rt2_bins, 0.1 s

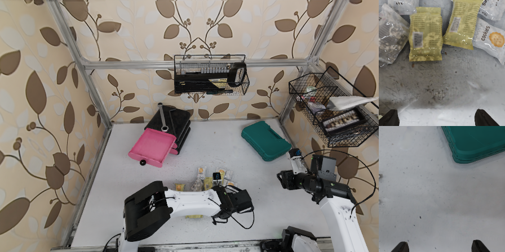R 235 -339 180, 64 5 -76, 8 -100 0, 55. L 185 -52 81, 52 -5 -85, 0 -100 5, 69. Camera -127 76 870, 69 -2 -72, -4 -100 0

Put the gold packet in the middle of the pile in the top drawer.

0 128 128 128 128 128 128 98 128 128 128 128 129 128 58
